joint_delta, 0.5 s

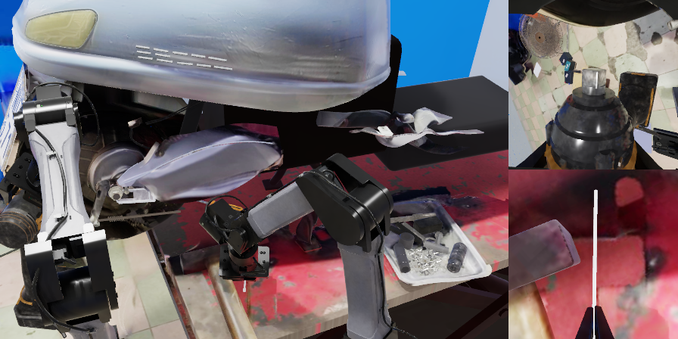R joints 45 102 55 -22 22 46, 300 -13 14, 49 -3 -87, -8 -100 -1, 3. L joints 16 68 89 -87 -24 33, 192 361 293, 23 50 -84, -13 -83 -53, 66. Camera -580 11 884, 83 -4 -56, -5 -100 0

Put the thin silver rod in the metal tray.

R506394438506488480497 L500500500500500500459
